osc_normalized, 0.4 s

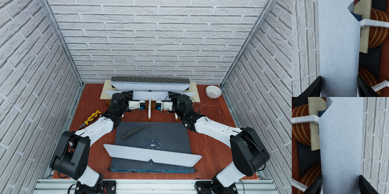R 438 -83 205, 90 28 -33, 35 -1 94, 59. L 442 142 204, 88 -33 -34, -36 0 -93, 59. Camera -118 64 890, 63 -1 -78, 0 -100 1

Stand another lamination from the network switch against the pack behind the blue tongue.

[0.299, -0.011, -0.017, 0.007, -0.019, -0.005, 0.09, 0.299, -0.007, -0.014, 0.000, -0.016, -0.001, 0.09]
